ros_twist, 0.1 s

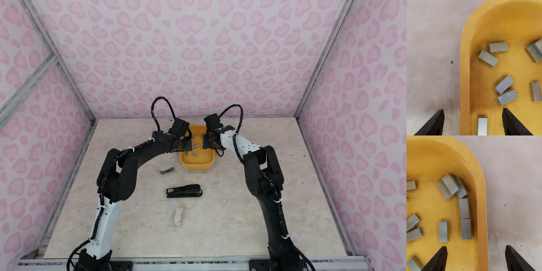R 528 -94 43, 49 10 -86, -1 -99 -12, 61. L 524 51 40, 55 -11 -83, -1 -99 13, 62. Camera -128 -51 883, 65 0 -76, -1 -100 -1

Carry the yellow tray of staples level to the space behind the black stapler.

right_twist: {linear: {x: -0.035, y: -0.011, z: 0.063}, angular: {x: -0.01, y: 0.07, z: -0.01}}
right_gripper: {position: 0.061}
left_twist: {linear: {x: -0.046, y: 0.022, z: 0.147}, angular: {x: 0.04, y: 0.01, z: 0.01}}
left_gripper: {position: 0.062}
